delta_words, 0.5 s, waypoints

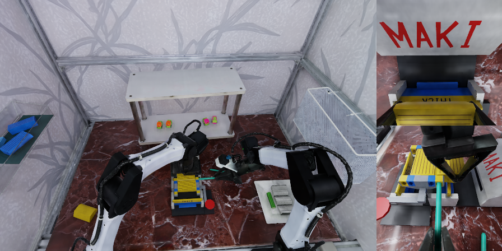R 123 745 419, -84 53 -7, -7 2 100, 7. L -12 750 440, 0 99 16, 100 -1 6, 76. Camera 828, 0 72 70, 100 0 0

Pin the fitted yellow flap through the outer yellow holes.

R left 14 up 1 tipaway 1 close 7 L right 0 close 11
